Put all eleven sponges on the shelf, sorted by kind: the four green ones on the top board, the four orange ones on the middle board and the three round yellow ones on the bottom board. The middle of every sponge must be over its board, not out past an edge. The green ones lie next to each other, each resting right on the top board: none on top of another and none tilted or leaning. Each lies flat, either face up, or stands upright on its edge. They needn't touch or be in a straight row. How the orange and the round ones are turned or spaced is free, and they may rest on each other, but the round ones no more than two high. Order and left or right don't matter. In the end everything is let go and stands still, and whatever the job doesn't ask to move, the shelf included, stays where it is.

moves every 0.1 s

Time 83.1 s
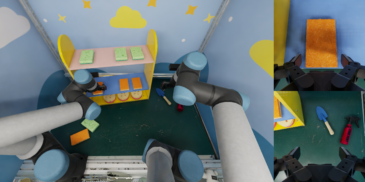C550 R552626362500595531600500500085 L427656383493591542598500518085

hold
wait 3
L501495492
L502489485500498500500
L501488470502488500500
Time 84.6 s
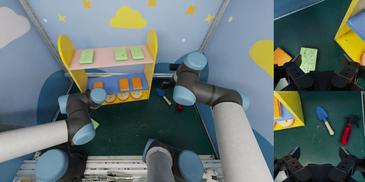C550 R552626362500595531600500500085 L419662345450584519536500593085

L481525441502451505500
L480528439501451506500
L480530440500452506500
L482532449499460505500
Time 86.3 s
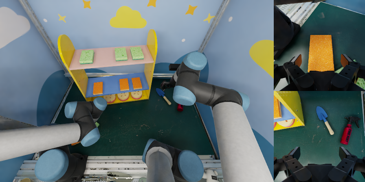C550 R552626362500595531600500500085 L409682314445579471454500589085

L496519497
L495523497
L495522498
L496519498
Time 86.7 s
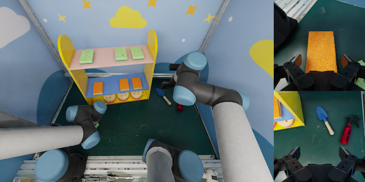C550 R552626362500595531600500500085 L407690314445579471454500589085

L497512499
L498508499
L499503500500501500460
L500502500500501500460
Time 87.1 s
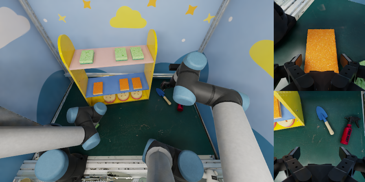C550 R552626362500595531600500500085 L407693313445579472454500589075

L500501500500501500460
L500500500500500500460
L500500500500500500460
L500500500500500500460
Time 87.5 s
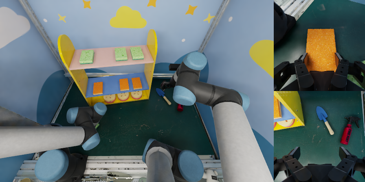C550 R552626362500595531600500500085 L407693313445579472454500589056

L500500500500500500460
hold
L501492500
L501484501500501500490
L508465510499508501490
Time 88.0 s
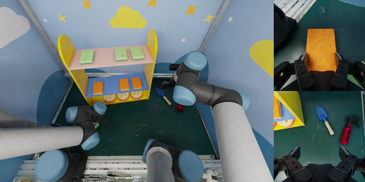C550 R552626362500595531600500500085 L407689314444578472455500589056

L514451518499515502490
L526443533499525504490
L532445541499531505490
L539450551499537506490
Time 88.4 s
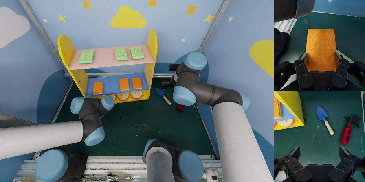C550 R552626362500595531600500500085 L416670325434574490485500599056

L540454553499539506490
L541459557501540506490
L541462558501540505490
L541467560502540504490
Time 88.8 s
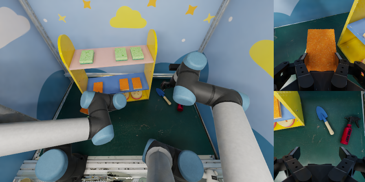C550 R552626362500595531600500500085 L430655346433570525535500594056

L541470562501541503490
L538478563501541501490
L536482563500540500490
L528491559499536499490
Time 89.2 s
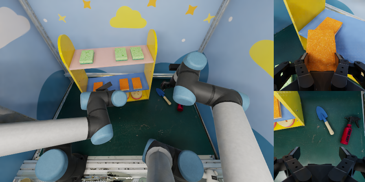C550 R552626362500595531600500500085 L444648368453568556576500564056

L522495554497532498490
L513502548495527497490
L510504545494524497490
L506509541493520498490
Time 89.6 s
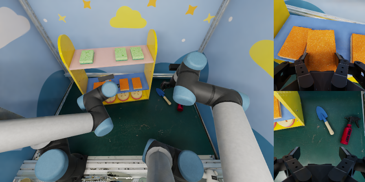C550 R552626362500595531600500500085 L450648386477573564594499535056

L504511538492518498490
L502515530493514499490
L501517524495510499490
L500515514498505500490
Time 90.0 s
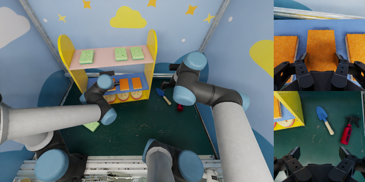C550 R552626362500595531600500500085 L451654396488579561598500518056

L500511508
L500505503500500500529
L499503502500500500529
L499501501500500500529
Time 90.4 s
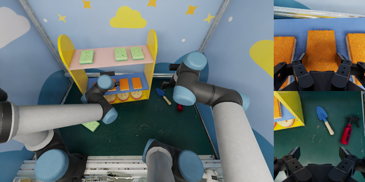C550 R552626362500595531600500500085 L451656397489579561599500517070

L499500501500500500521
L499500501500500500509
L499500501
L500500500
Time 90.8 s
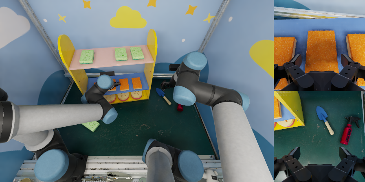C550 R552626362500595531600500500085 L450656397489579561599500517085

hold
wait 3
L501495493
L502489486500499500500
L498482466500493500500
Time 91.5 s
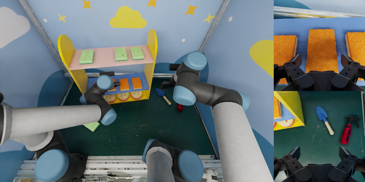C550 R552626362500595531600500500085 L451654394488579560598501518085

L494480451500488499500
L484490435500481499500
L477503431499477499500
L470519429499473499500
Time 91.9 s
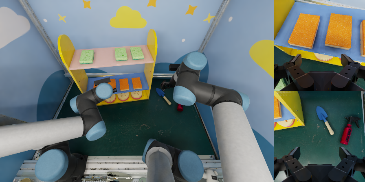C550 R552626362500595531600500500085 L444652371474579555591501542085

L468526432499473499500
L467534435499473499500
L466536436499474499500
L467540439499475498500
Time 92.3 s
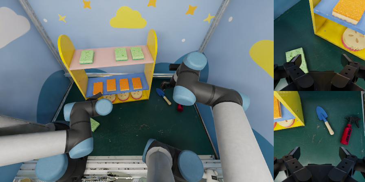C550 R552626362500595531600500500085 L432664347458581542572501570085

L467540441499477498500
L474539453499482498500
L479537463500486499500
L489528481500493499500
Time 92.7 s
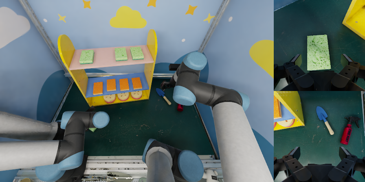C550 R552626362500595531600500500085 L422678331452582532555500584085

L494521491500497500500
L499510499
L499505499
hold
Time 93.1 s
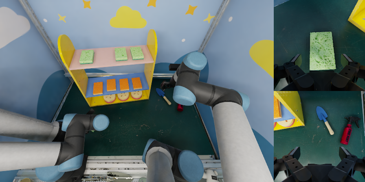C550 R552626362500595531600500500085 L421681330451582531554500584085

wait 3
L500506501500499500500
L499511502
L498519504500497500500
L497522505
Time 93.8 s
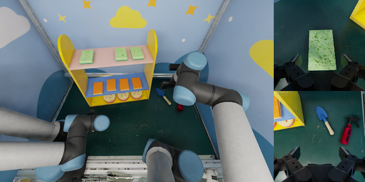C550 R552626362500595531600500500085 L421686331451582530552500585085

L496522505
L496518503
L497512502
L497508501
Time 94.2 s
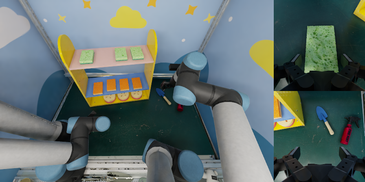C550 R552626362500595531600500500085 L420692332451582530551500586085

L498504501500499500460
L499502500500499500460
L500501500500499500460
L500500500500500500460
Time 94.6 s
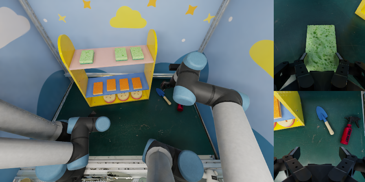C550 R552626362500595531600500500085 L420693332451582529551500586057

L500500501500500500460
L500500501500500500460
L500500501500500500460
hold
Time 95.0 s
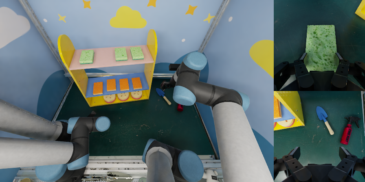C550 R552626362500595531600500500085 L420693332450582529551500586058

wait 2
L501492500
L501484500
L506462502501501501490
L510447503502502503490
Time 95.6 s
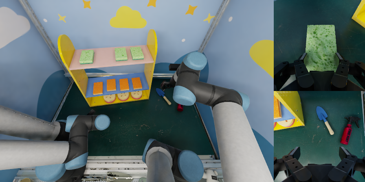C550 R552626362500595531600500500085 L420685332450581530551500586058

L517430505503504505490
L520427506504506506490
L523423508505507506490
L523424509505508505490
